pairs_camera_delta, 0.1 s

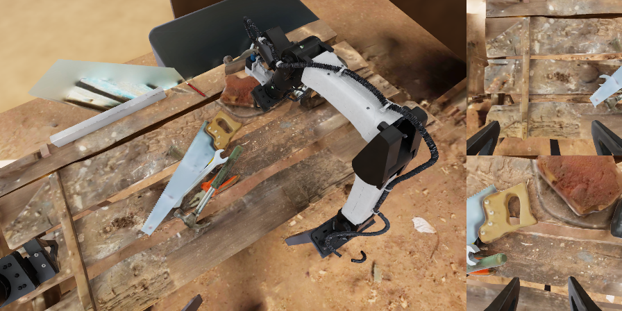R 90 -159 716, -23 19 96, 79 -54 29, 49. L -373 187 425, -24 -7 97, 87 -45 19, 94. Camera 784, 0 -38 -92

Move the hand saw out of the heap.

R: position x=-60 y=-14 z=+41 rotation rx=-5.3 ry=-3.4 rz=-4.6 grip=-1
